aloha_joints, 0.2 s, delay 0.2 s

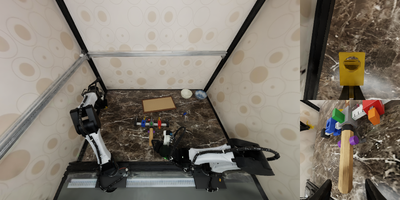R joints 80 83 30 13 32 80, 149 22 87, 63 54 -56, 0 -72 -69, 52. L joints 21 124 103 -55 2 5, 449 467 84, 24 6 -97, 27 -96 0, 7. Camera -55 64 799, 63 -1 -77, -1 -100 0
[0.358, 2.162, 1.805, -0.964, 0.031, 0.083, 0.08, 1.394, 1.447, 0.517, 0.231, 0.554, 1.388, 0.55]

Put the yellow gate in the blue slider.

[0.254, 1.940, 1.513, -0.907, 0.012, 0.035, 0.00, 1.383, 1.497, 0.523, 0.277, 0.559, 1.392, 0.55]
